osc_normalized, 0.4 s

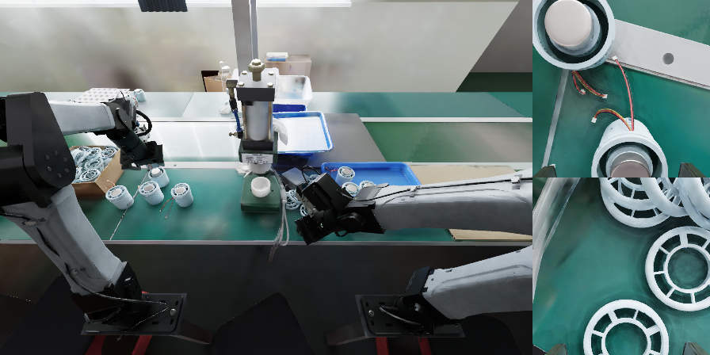R 216 -114 29, 38 21 -90, 50 -87 1, 71. L 415 410 83, 31 8 -95, 27 -96 1, 75. Camera -79 11 565, 67 0 -74, 1 -100 0

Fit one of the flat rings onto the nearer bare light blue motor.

[-0.005, -0.001, -0.047, 0.000, 0.000, 0.000, -0.52, 0.000, 0.001, -0.106, 0.001, -0.005, -0.001, -0.61]
